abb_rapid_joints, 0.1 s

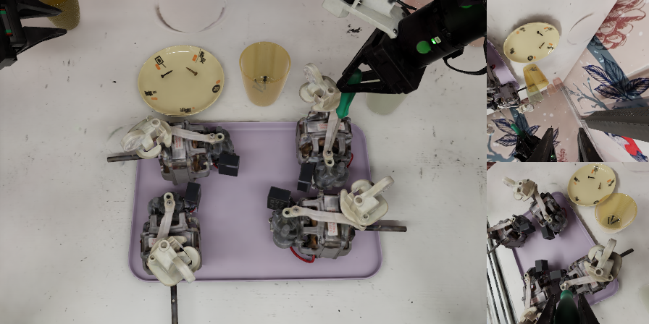R joints 11 106 103 -75 -36 -42, 362 -138 222, 5 61 -79, 84 -45 -29, 19. L joints 9 102 85 -36 49 -100, 456 250 223, 50 -68 -54, 85 25 47, 22. Camera -2 1 728, 44 -1 -90, -1 -100 0
T_ROB_R: MoveAbsJ [11.0,105.8,103.2,-75.1,-36.1,-42.5], vmax, fine, tool0;
T_ROB_R: g_MoveTo 18.9;
T_ROB_L: MoveAbsJ [9.0,101.9,85.3,-36.4,49.1,-100.2], vmax, fine, tool0;
T_ROB_L: g_MoveTo 21.9;

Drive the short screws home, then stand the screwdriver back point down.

T_ROB_R: MoveAbsJ [10.9,106.3,102.5,-75.2,-33.5,-47.1], vmax, fine, tool0;
T_ROB_R: g_MoveTo 0.0;
T_ROB_L: g_MoveTo 22.1;
